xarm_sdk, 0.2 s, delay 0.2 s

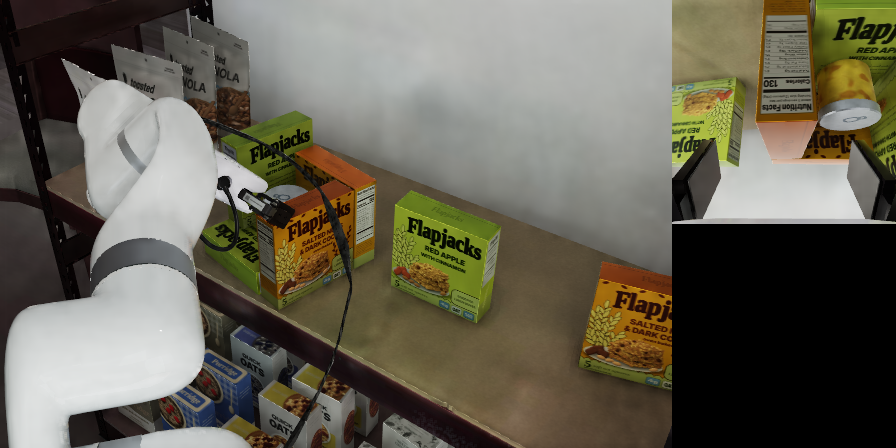R 436 284 177, 69 -15 -70, 21 98 0, 87. Camera -213 -326 744, 66 50 -56, 60 -80 0
arm.set_servo_cartesian([435.7, 284.3, 177.3, -179.8, 45.3, 167.9])
arm.set_gripper_position(835)

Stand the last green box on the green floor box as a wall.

arm.set_servo_cartesian([435.1, 270.7, 194.9, -181.4, 44.0, 165.9])
arm.set_gripper_position(846)
